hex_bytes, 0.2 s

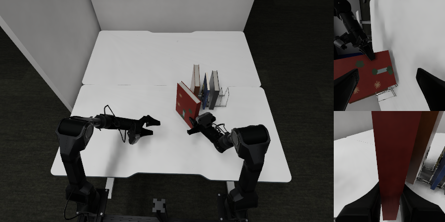R 124 858 517, -49 34 80, 86 2 51, 27. L -79 847 451, 91 41 6, -41 91 -3, 98. Camera 964, -2 84 55, 100 2 0

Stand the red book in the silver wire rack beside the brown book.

8017FD803800800800FFF800800800800800800040
